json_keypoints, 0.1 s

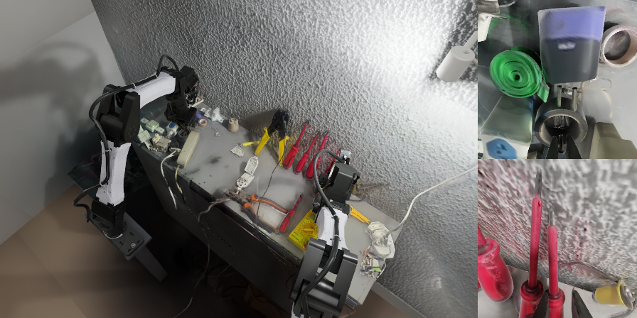R 568 -124 94, 78 26 -57, 35 -94 6, 18. L 411 422 46, 2 0 -100, 36 -93 1, 5. Camera -19 -222 986, 41 35 -84, 66 -76 0
{"right": {"points": [474.5, -154.7, 162.1, 561.7, -106.5, 92.7, 574.7, -141.6, 94.8]}, "left": {"points": [408.3, 422.1, 165.9, 415.2, 410.5, 46.0, 406.2, 433.7, 45.8]}}

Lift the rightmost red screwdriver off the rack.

{"right": {"points": [478.2, -152.0, 169.8, 566.7, -102.3, 103.1, 579.9, -137.1, 105.1]}, "left": {"points": [408.0, 419.0, 148.1, 408.8, 408.0, 28.2, 401.6, 426.6, 28.1]}}
